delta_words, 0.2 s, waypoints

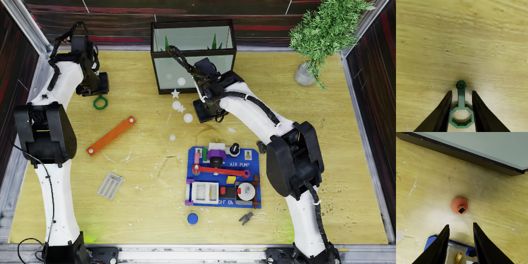R 42 792 427, -9 97 23, 93 0 37, 42. L -338 843 542, -4 96 26, 99 0 14, 33. Camera 857, 1 91 42, 100 -1 0

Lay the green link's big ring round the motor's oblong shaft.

R left 2 down 16 away 8 tipaway 0 open 1 L left 1 down 1 tipaway 0 open 1
